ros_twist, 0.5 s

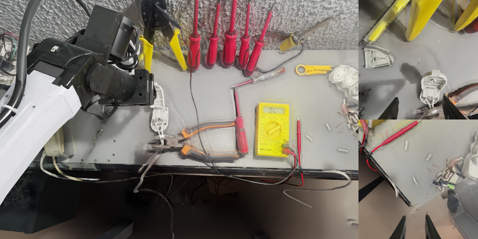R 338 -338 101, 19 7 -98, 85 -51 13, 23. L 438 150 79, 16 -20 -97, 4 -98 21, 56. Camera 276 23 609, 21 7 -98, 8 -100 -5

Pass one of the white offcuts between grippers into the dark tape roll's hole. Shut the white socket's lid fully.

right_twist: {linear: {x: 0.025, y: 0.010, z: -0.056}, angular: {x: -0.12, y: 0.11, z: 0.37}}
right_gripper: {position: 0.022}
left_twist: {linear: {x: 0.001, y: 0.002, z: 0.002}, angular: {x: 0.00, y: -0.01, z: 0.00}}
left_gripper: {position: 0.055}
